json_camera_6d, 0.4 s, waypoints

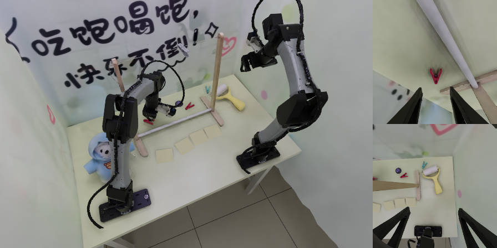R 281 -244 886, -17 16 97, 94 -28 21, 93. L -171 -43 1031, -14 51 85, -19 83 -53, 50. Camera 878, 0 -58 -81
{"right": {"position": [0.281, -0.244, 0.886], "rotation": [-0.306, -0.947, 0.103, 0.938, -0.280, 0.205], "gripper": 0.093}, "left": {"position": [-0.171, -0.043, 1.031], "rotation": [0.971, 0.239, 0.020, -0.193, 0.826, -0.530], "gripper": 0.050}}

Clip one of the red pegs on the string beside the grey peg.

{"right": {"position": [0.281, -0.244, 0.885], "rotation": [-0.306, -0.947, 0.103, 0.938, -0.281, 0.206], "gripper": 0.093}, "left": {"position": [-0.173, -0.019, 1.070], "rotation": [0.972, 0.234, 0.024, -0.187, 0.831, -0.524], "gripper": 0.051}}
